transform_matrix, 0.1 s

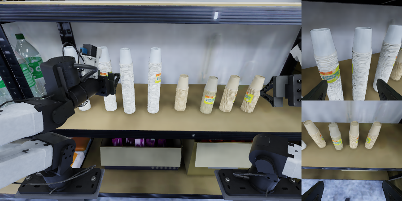R 109 -312 227, 84 1 -54, 2 -100 1, 92. L 260 177 209, 94 -33 -3, -33 -94 -1, 78. Camera -252 26 430, 84 0 -53, 1 -100 1
right matrix: 0.539 0.019 0.842 0.109 0.019 -1.000 0.010 -0.312 0.842 0.010 -0.540 0.227; gripper: 0.092
left matrix: 0.026 -0.330 0.944 0.260 -0.022 -0.944 -0.329 0.177 0.999 -0.013 -0.032 0.209; gripper: 0.078

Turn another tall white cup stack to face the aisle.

left matrix: 0.062 -0.299 0.952 0.268 -0.018 -0.954 -0.299 0.167 0.998 0.002 -0.065 0.205
